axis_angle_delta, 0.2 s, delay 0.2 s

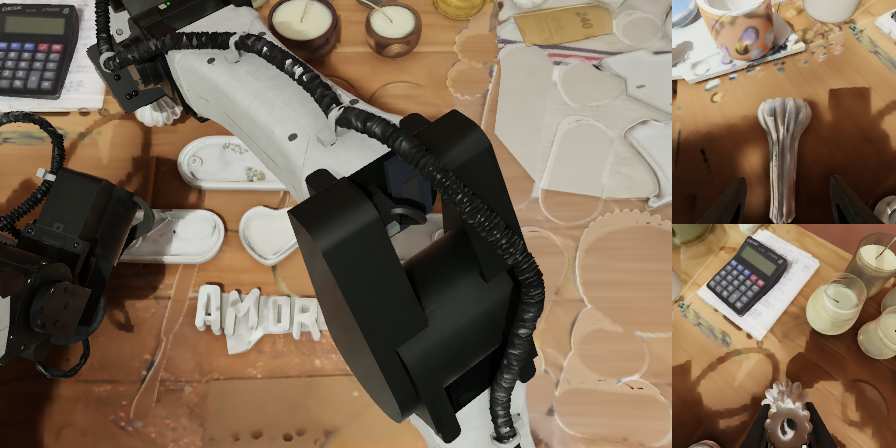R 482 141 133, 54 44 -72, 63 -78 -1, 24. L 274 260 54, 38 64 -67, 87 -50 2, 59. Camera 43 -66 625, 46 1 -89, 1 -100 0

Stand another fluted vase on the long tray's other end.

right position: -0.7 -7.3 0.0; rotation: 0.08 -0.16 -0.98 6.9; gripper: 0.7
left position: 0.4 1.0 -3.5; rotation: 0.16 0.82 -0.55 1.7; gripper: 5.8
